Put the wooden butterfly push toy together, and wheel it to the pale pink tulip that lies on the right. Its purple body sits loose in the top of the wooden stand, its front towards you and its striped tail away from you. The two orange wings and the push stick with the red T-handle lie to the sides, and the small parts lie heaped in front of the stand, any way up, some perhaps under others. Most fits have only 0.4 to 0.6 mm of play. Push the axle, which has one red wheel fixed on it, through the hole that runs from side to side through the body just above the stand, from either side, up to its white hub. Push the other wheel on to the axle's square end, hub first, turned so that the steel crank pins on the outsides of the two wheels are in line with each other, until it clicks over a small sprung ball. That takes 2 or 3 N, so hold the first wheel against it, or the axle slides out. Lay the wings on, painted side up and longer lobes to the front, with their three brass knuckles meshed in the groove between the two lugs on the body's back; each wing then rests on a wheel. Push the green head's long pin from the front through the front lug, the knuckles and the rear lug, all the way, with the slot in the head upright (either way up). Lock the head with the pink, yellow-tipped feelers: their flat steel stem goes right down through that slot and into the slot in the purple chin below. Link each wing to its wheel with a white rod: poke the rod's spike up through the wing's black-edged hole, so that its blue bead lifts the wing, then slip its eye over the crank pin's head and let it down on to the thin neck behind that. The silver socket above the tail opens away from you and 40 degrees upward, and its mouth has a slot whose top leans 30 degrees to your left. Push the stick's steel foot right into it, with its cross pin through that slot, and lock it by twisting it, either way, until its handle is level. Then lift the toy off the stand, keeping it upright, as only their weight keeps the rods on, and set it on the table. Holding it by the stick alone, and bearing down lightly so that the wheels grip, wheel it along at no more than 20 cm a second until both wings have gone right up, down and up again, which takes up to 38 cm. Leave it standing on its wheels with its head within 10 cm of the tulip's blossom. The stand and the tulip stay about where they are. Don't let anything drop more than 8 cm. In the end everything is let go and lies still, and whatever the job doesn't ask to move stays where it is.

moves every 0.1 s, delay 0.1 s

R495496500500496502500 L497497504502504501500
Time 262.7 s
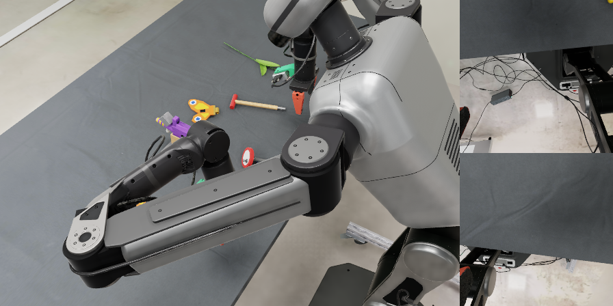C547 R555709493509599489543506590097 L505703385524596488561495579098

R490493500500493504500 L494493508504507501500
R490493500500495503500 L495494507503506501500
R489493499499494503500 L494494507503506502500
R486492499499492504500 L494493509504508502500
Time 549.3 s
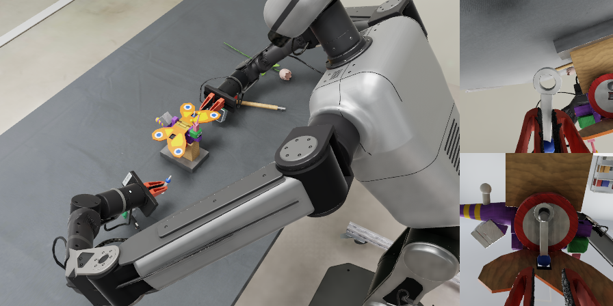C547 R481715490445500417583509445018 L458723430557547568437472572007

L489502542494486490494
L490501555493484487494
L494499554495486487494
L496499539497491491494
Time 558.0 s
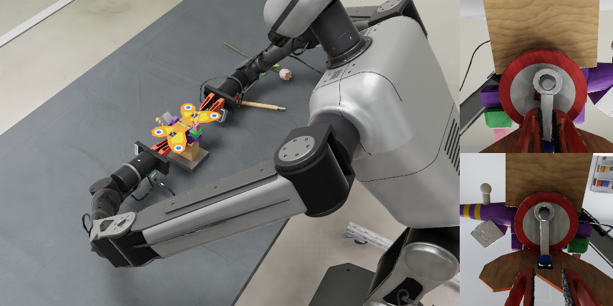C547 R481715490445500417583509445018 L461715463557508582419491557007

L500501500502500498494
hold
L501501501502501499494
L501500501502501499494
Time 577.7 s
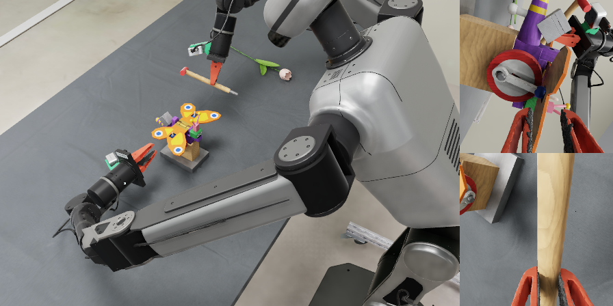C547 R488707512476587457508545589012 L450712451558499582475405517018

R487484499499499504490
R486483499498499504490
R485482498498499505490
R485483499498499505490
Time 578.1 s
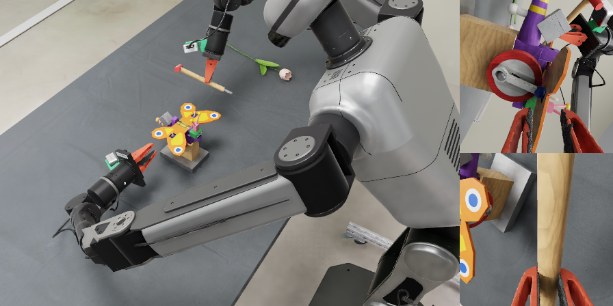C547 R483703510472584454505549587012 L450712451558499582475405517018

R486483499498499504490
R486483498498499504490
R489486499499499504490
R489486499499499504490
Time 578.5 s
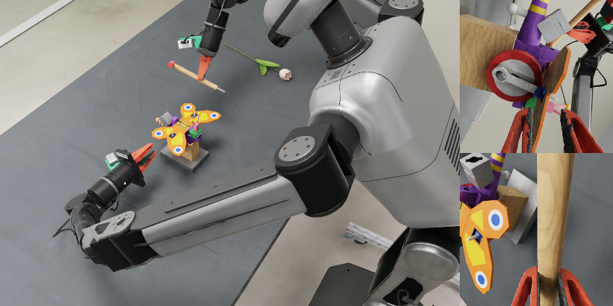C547 R479700509468581450502553585012 L450712451558499582475405517018

R488485499498499504490
R487484498498499504490
R488484498499499504490
R489485499499499503490
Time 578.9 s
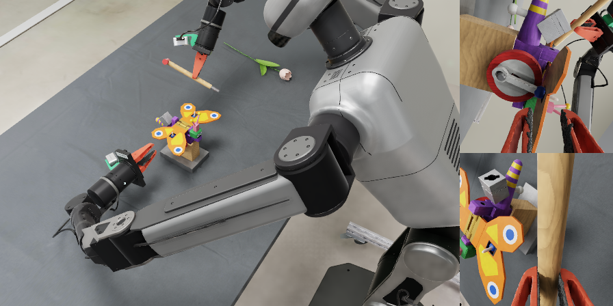C547 R475698508465577447499557582012 L450712451558499582475405517018

R490485499499499503490
R491486499499499503490
R492486499499499503490
R492487500
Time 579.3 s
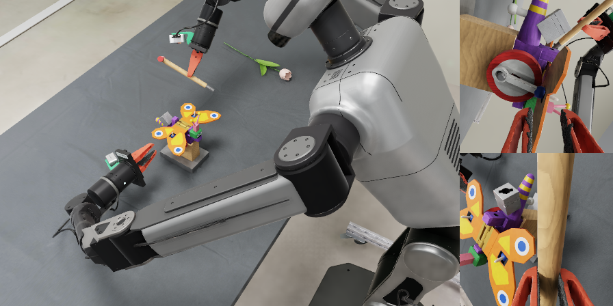C547 R472696506463574444497559581012 L450712451558499582475405517018

R493488500500499503490
R494489500500498503490
R495489501
R495489501500499501490
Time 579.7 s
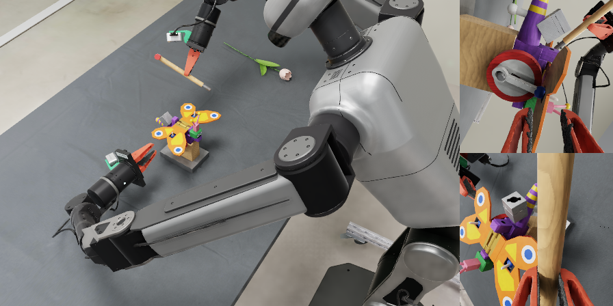C547 R470694506462573443495560580012 L450712451558499582475405517018

R496489500
R496489500500499502490
R496489501
R496490501
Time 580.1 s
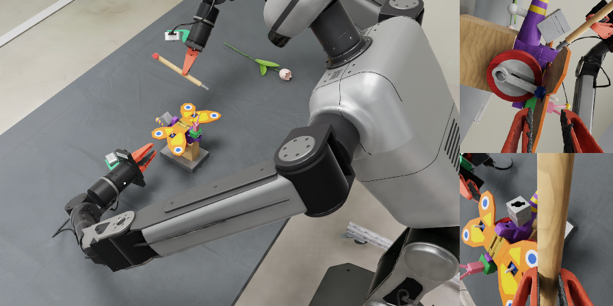C547 R469693505461571442495561579012 L450712451558499582475405517018

R496490501501499502490
R496489501
R497489501500500502490
R497490501
